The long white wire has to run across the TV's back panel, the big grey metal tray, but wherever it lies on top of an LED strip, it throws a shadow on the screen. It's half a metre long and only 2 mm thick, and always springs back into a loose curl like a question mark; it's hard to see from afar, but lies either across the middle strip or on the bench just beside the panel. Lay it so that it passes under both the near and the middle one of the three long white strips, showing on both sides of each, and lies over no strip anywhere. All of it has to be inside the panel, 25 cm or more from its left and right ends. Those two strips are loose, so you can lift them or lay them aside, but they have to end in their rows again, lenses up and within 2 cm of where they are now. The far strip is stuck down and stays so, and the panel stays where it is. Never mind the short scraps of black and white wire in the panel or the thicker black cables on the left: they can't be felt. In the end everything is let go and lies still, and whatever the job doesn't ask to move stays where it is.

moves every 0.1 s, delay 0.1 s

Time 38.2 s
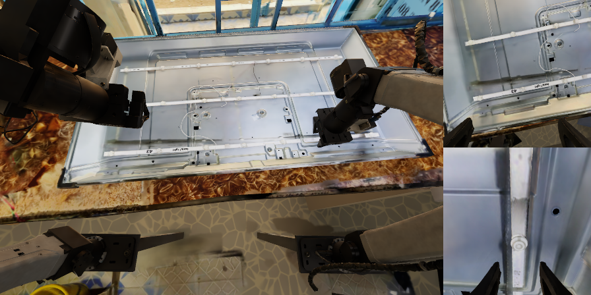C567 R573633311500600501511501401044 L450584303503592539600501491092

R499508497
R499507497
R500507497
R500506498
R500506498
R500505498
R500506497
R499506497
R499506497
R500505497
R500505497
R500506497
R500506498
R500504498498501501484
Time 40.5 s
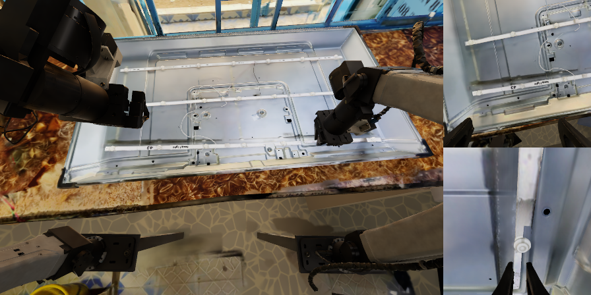C567 R574634310501600497511497401015 L450584303503592539600501491092

R499502505501500501488
R500502504501500501488
R499501504501500501488
R499501504
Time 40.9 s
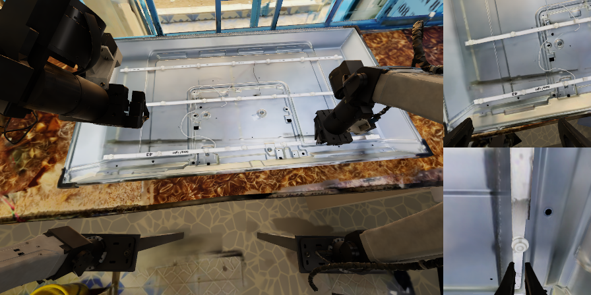C567 R574634310501600497511497401013 L450584303503592539600501491092

R499501504
R499501503
R499501503
R499501503
R499501502
R499501502
R499501503
R499501503
R499501502
R499501502
R499501502
R499501502
R499501502
R499501502
R500492498
R500483494
R502477482
R503471470
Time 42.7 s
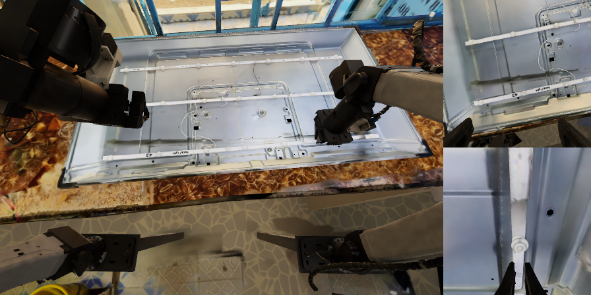C567 R574634310500600497511497401013 L450584303503592539600501491092

R503473472
R502471467
R502471463
R502469456
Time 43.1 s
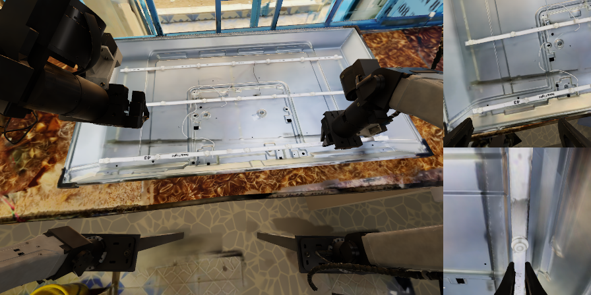C567 R575628305500600501511501401013 L450584303503592539600501491092

R503465456
R501474466
R500484474496500500490
R499492480496500500490
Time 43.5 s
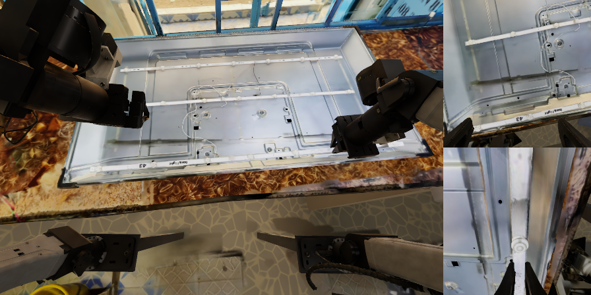C567 R576620297500600502511502401013 L450584303503592539600501491092

R499494484496500500490
R499493486
R499492487
R499493489
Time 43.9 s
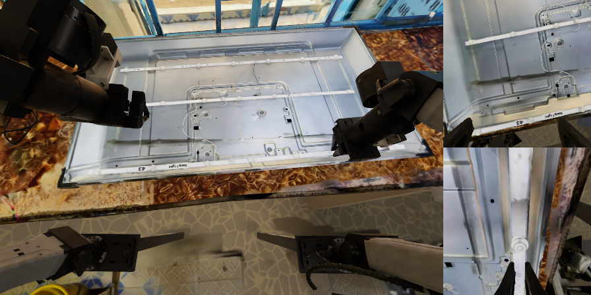C567 R576620295500600500511500401013 L450584303503592539600501491092

R499494493
R500497496
hold
hold
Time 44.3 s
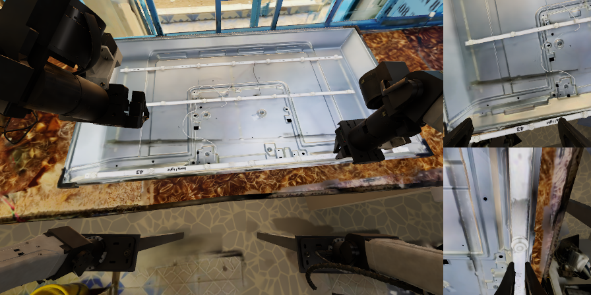C567 R576618293500600498511498401013 L450584303503592539600501491092

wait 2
R499502511
R498505521
R497509533
R496512542
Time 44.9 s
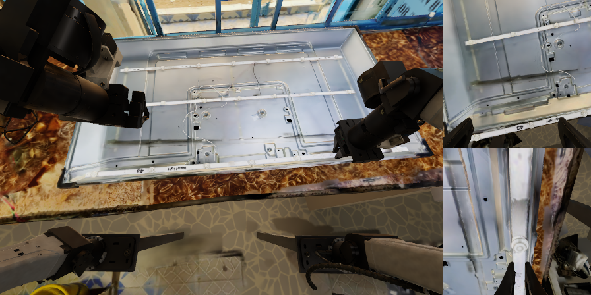C567 R576619294500600497510497401013 L450584303503592539600501491092

R495515544503500500490
R495515541504500500490
R496513533504500500490
R497514526504500500490
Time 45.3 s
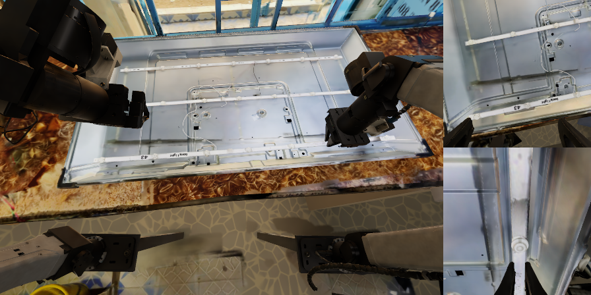C567 R575624305500600496511496401013 L450584303503592539600501491092

R497514520503500500490
R497515517
R497513515
R498512513
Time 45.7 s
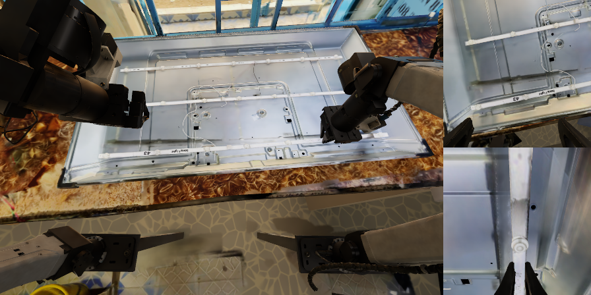C567 R575628309500600497511497401013 L450584303503592539600501491092

R498511510
R498511508
R498512506
R498513504
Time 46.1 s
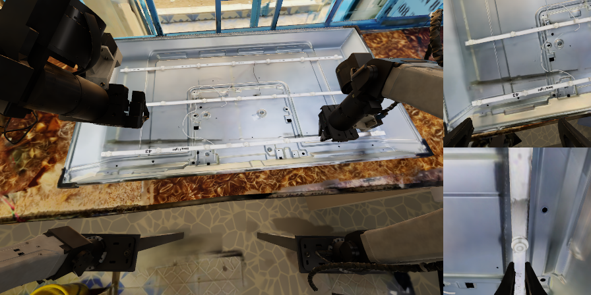C567 R575630311500600499510499401013 L450584303503592539600501491092

R498513503
R499512502
R499510502
R499509502
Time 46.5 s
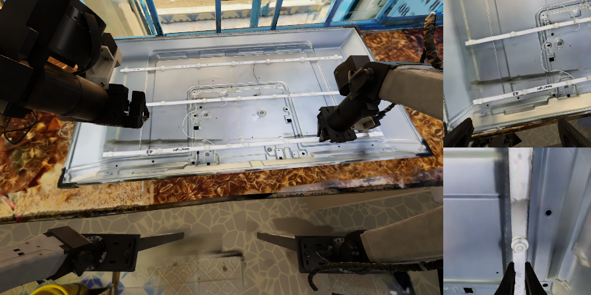C567 R575632311500600499510499401013 L450584303503592539600501491092

R498508502
R498508502
R499507502
R499507501
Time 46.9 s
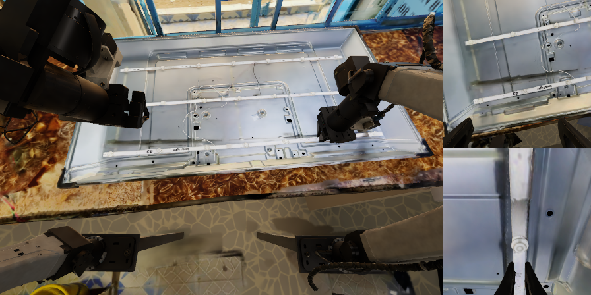C567 R575632311500600499510499401013 L450584303503592539600501491092

R499506501
R499503501
hold
hold
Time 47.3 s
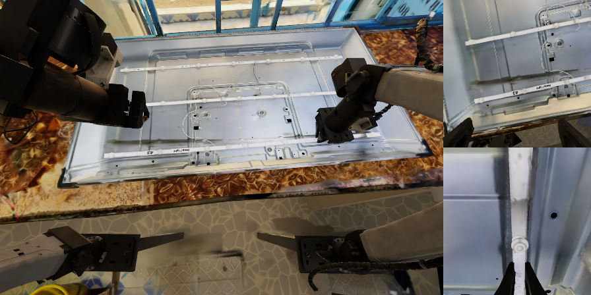C567 R574634311500600499511499401013 L450584303503592539600501491092

hold
hold
hold
R500500500500500500522
R500500500500500500522
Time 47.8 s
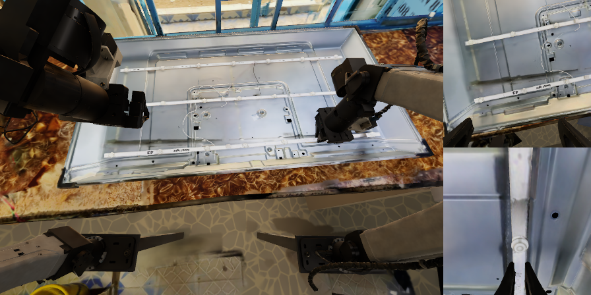C567 R574634312500600499511499401015 L450584303503592539600501491092

R500500500500500500517
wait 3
R500488500
R500476500
R500458499500500500515
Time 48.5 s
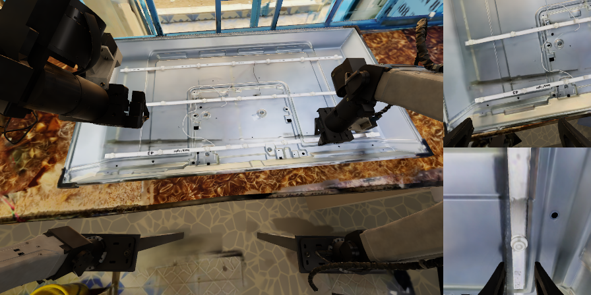C567 R574633311500600498511498401033 L450584303503592539600501491092

R500442499501500500515
R500431492501500500534
R501427484500500500527
R501435476498500500532
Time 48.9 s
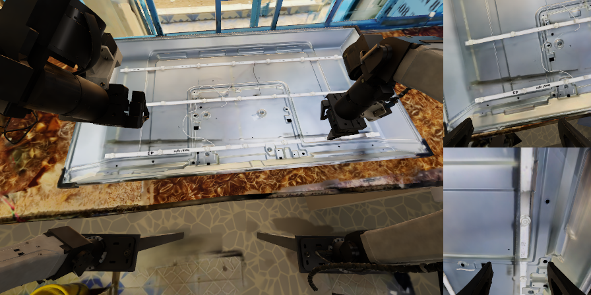C567 R574615314500600502511502401074 L450584303503592539600501491092

R502444472497500500520
R502464476496500500510
R502478482496500500500
R502488488
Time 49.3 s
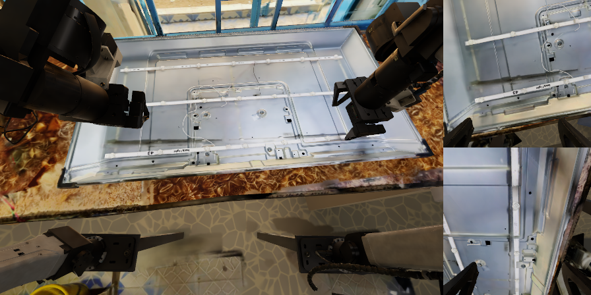C567 R574603309500600499511499401093 L450584303503592539600501491092

R502491492
R501491496
R501491497
R501492499
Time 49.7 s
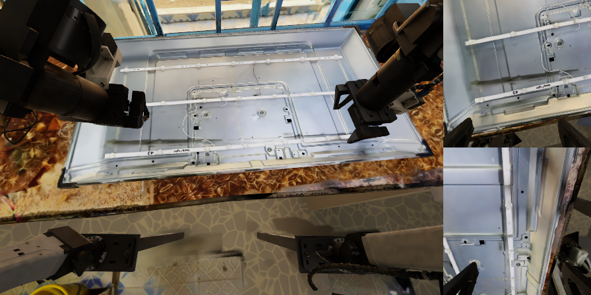C567 R574603307500600497511497401093 L450584303503592539600501491092

R501493499
R500495499
R500498500
hold
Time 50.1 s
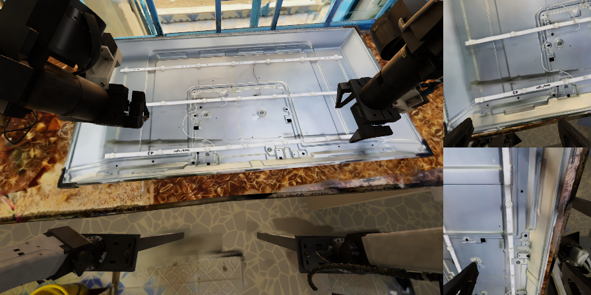C567 R574601307500600498511498401093 L450584303503592539600501491092

hold
hold
hold
hold
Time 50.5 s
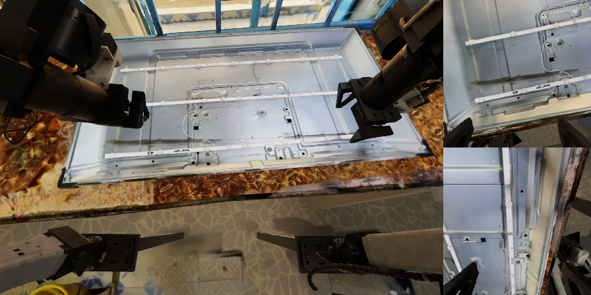C567 R574601307500600498511498401093 L450584303503592539600501491092

hold
hold
hold
hold
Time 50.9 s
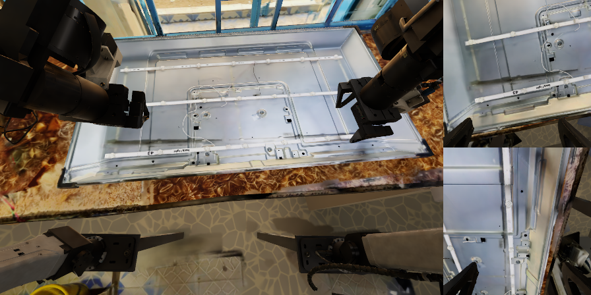C567 R574601307500600498511498401093 L450584303503592539600501491092

hold
hold
hold
hold
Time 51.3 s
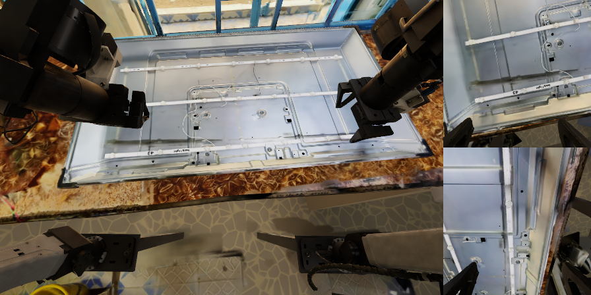C567 R574601307500600498511498401093 L450584303503592539600501491092

done
